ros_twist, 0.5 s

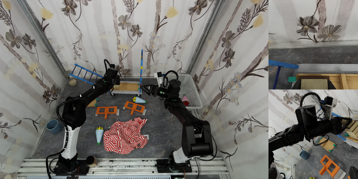R 386 -131 291, 38 93 -3, 64 -28 -71, 94. L 587 83 171, 83 -5 -55, -5 -100 0, 35. Camera -123 -67 891, 63 0 -77, -1 -100 0

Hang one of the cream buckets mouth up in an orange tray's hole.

right_twist: {linear: {x: 0.043, y: 0.074, z: -0.002}, angular: {x: -0.07, y: -0.16, z: 0.01}}
right_gripper: {position: 0.095}
left_twist: {linear: {x: -0.049, y: -0.016, z: 0.106}, angular: {x: -0.26, y: 0.12, z: -0.02}}
left_gripper: {position: 0.023}
